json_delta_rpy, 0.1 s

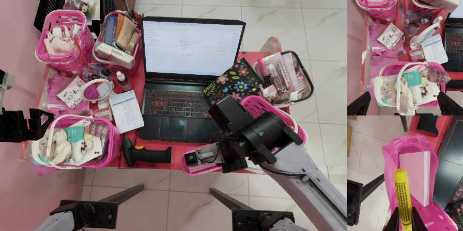R 210 -120 173, -13 16 -98, 96 27 -8, 18. L 276 358 305, 47 1 -88, 0 -100 -1, 95. Camera 170 -7 735, 28 3 -96, 4 -100 -2

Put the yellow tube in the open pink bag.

{"right": {"position": {"x": -1.6, "y": 2.3, "z": -1.0}, "rotation": {"roll": 0.0, "pitch": 0.2, "yaw": 0.7}, "grip": 0.16}}
